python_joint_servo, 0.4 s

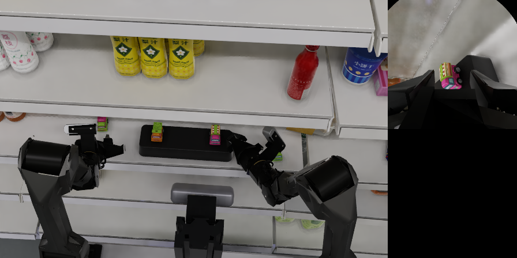R joints 35 108 -28 5 -51 67, 342 -74 95, 78 47 -42, -14 -52 -84, 47. L joints -6 105 -19 -14 -43 2, 341 300 53, 78 9 -62, -12 99 -1, 47. Camera -255 -9 1248, 48 3 -88, 7 -100 0
right.servo_j([0.614, 1.893, -0.481, 0.093, -0.884, 1.163])
right.gripper.move(0.047)
left.servo_j([-0.097, 1.831, -0.328, -0.239, -0.742, 0.029])
left.gripper.move(0.047)

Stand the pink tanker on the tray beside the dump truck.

right.servo_j([0.614, 1.884, -0.467, 0.094, -0.902, 1.170])
left.servo_j([-0.109, 1.847, -0.341, -0.253, -0.751, 0.038])
